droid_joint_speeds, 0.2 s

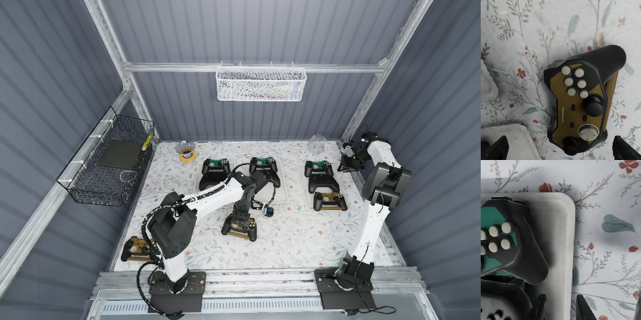R joints -22 138 123 -67 -15 -20, 480 -452 62, 21 20 -96, -1 -98 -20, 25. L joints -47 102 78 -62 0 56, 228 58 99, 3 -4 -100, -97 23 -4, 87. Camera -118 78 867, 64 -1 -77, -2 -100 0

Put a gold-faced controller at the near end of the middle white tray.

[0.00, 0.00, 0.00, 0.00, 0.00, 0.00, 0.74, -0.01, 0.03, -0.09, 0.08, 0.00, 0.00, 0.09]
